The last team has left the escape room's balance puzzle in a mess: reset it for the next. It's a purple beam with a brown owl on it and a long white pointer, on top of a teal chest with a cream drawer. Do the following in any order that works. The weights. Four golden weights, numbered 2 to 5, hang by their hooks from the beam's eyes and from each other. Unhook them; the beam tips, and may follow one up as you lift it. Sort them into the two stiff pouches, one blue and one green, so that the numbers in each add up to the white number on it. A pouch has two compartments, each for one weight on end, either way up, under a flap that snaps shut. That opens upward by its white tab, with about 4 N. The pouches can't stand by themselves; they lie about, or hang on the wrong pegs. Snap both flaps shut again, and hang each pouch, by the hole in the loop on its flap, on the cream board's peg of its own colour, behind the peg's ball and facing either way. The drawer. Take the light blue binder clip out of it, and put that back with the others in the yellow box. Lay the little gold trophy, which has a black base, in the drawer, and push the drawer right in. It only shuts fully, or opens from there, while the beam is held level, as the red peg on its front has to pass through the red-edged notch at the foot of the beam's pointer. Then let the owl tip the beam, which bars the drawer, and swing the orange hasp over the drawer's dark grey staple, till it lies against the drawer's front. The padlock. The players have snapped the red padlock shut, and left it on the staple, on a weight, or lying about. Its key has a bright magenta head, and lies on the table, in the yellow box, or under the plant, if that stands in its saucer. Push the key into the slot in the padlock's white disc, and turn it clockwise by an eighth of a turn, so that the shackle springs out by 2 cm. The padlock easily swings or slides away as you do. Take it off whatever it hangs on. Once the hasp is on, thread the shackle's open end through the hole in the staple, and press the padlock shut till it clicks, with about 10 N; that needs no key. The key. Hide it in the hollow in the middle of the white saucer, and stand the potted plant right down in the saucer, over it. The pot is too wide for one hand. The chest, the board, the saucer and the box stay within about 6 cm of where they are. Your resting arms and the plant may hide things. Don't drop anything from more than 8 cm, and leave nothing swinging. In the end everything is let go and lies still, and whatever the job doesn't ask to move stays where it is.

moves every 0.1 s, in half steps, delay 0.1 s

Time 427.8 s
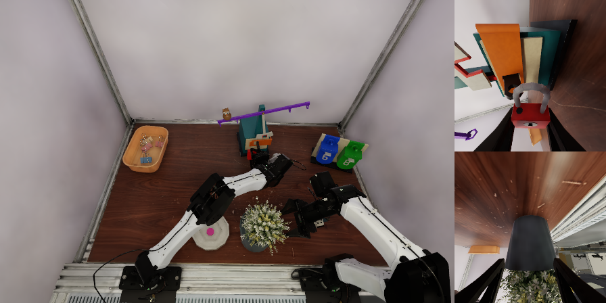C552 R549695325435575494508498400071 L529704409467531589502595468044

L503496499
L503496499
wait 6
L503496503
L507496505
L510496506
L511502504
L506516502
L500530500495498507490
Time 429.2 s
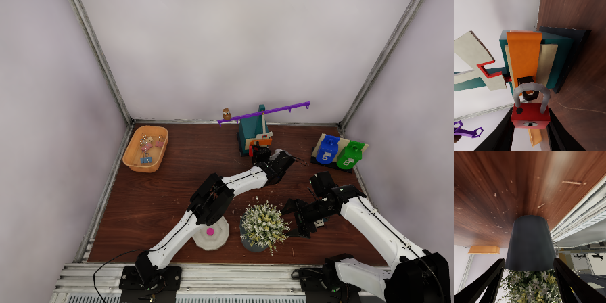C552 R549695325435575494508498400071 L531698410468529590506596471044

L495540502494498509490
L495544507494500510490
L494548509494500510490
L497548512494500510490
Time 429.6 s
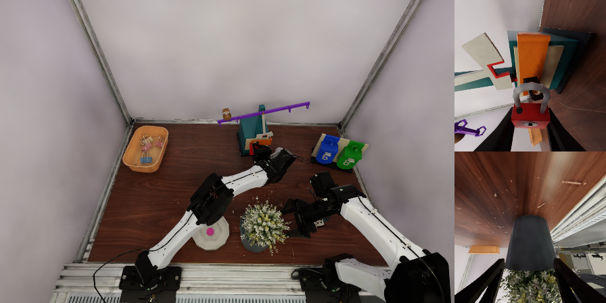C552 R549695325435575494508498400071 L531697410468529590507596472044

L499546514494500509490
L497546518494500509490
L493548519492500510490
L493548523493500508490
